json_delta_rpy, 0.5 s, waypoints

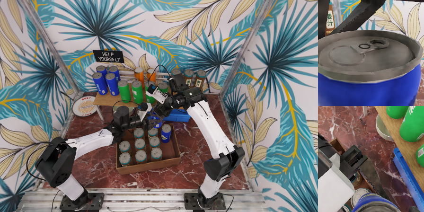R 349 -56 322, 30 61 -73, 90 -44 0, 73. L 345 -64 259, 33 -94 -8, -94 -33 3, 56. Camera -98 -59 896, 63 -2 -78, 0 -100 2

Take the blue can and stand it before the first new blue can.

{"right": {"position": {"x": -2.1, "y": -1.2, "z": -1.9}, "rotation": {"roll": -0.7, "pitch": 0.9, "yaw": 0.2}, "grip": 0.80}, "left": {"position": {"x": -1.1, "y": 0.8, "z": 11.9}, "rotation": {"roll": -1.4, "pitch": -2.0, "yaw": 0.2}, "grip": 0.46}}
